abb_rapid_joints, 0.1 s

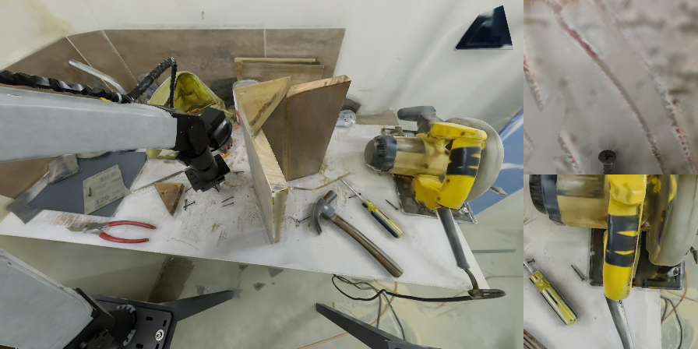R joints -13 78 98 -83 -7 -12, 279 -356 314, 46 1 -89, 0 -100 -1, 93. L joints -21 111 71 -46 -6 -61, 338 202 22, 9 7 -99, 65 -76 0, 17. Camera 112 12 457, 53 11 -84, 11 -99 -6
T_ROB_R: MoveAbsJ [-13.3,77.8,98.0,-83.5,-6.7,-11.6], vmax, fine, tool0;
T_ROB_R: g_MoveTo 93.2;
T_ROB_L: MoveAbsJ [-20.6,111.4,70.8,-46.3,-5.8,-61.0], vmax, fine, tool0;
T_ROB_L: g_MoveTo 17.0;

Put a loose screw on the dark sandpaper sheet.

T_ROB_L: MoveAbsJ [-20.2,111.8,69.7,-45.0,-5.8,-59.9], vmax, fine, tool0;
T_ROB_L: g_MoveTo 17.7;
